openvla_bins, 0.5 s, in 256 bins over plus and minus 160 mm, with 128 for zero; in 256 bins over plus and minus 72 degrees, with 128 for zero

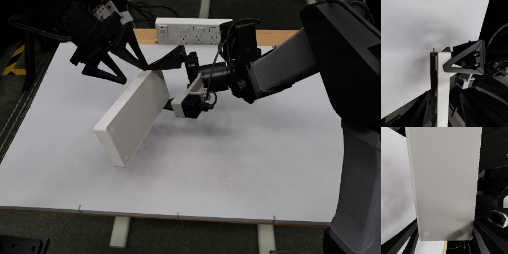R -65 -83 593, -98 14 16, -21 -78 -59, 88. L -110 -105 527, 63 54 56, 76 -31 -56, 57. Camera 552, -4 -57 -82

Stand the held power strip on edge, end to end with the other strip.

128 128 128 128 128 128 131 128 128 128 128 128 128 154
